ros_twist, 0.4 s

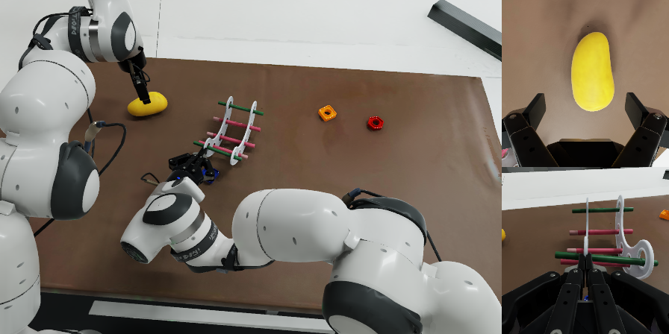R 512 147 95, 91 -26 -31, -27 -96 1, 4. L 710 348 93, -2 -2 -100, 92 40 -3, 88. Camera 14 -5 929, 48 2 -87, 6 -100 1

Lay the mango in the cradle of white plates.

right_twist: {linear: {x: 0.000, y: 0.000, z: 0.000}, angular: {x: 0.00, y: 0.00, z: 0.00}}
right_gripper: {position: 0.000}
left_twist: {linear: {x: -0.001, y: 0.000, z: -0.001}, angular: {x: 0.00, y: 0.00, z: -0.01}}
left_gripper: {position: 0.087}
